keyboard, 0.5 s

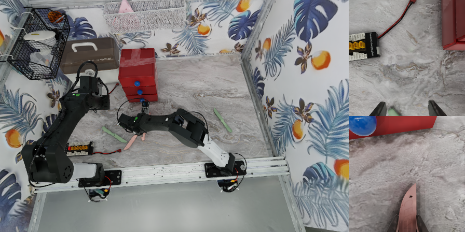R -158 895 439, 7 75 66, 99 1 -11, 18. L -358 760 461, -6 87 49, 100 3 6, 49. Camera 909, -1 89 45, 100 1 0

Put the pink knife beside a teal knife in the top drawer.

R> d87 r98 w21 k10 q20 l3 x13 L> d33 r12 w11 i7 e2 z7
